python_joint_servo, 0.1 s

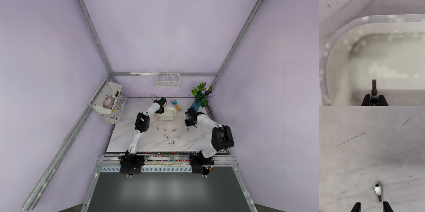R joints 13 92 62 -48 -1 0, 312 -231 76, 19 6 -98, 22 -98 -2, 25. L joints -29 138 125 -62 -9 -26, 474 65 66, 29 1 -96, -4 -100 -2, 10. Camera -127 70 919, 63 0 -77, 0 -100 0
right.servo_j([0.224, 1.603, 1.075, -0.836, -0.022, 0.002])
right.gripper.move(0.025)
left.servo_j([-0.502, 2.410, 2.181, -1.085, -0.161, -0.450])
left.gripper.move(0.010)

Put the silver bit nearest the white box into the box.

right.servo_j([0.196, 1.571, 0.974, -0.788, -0.042, -0.094])
right.gripper.move(0.024)
left.servo_j([-0.497, 2.442, 2.184, -1.026, -0.139, -0.404])
left.gripper.move(0.000)
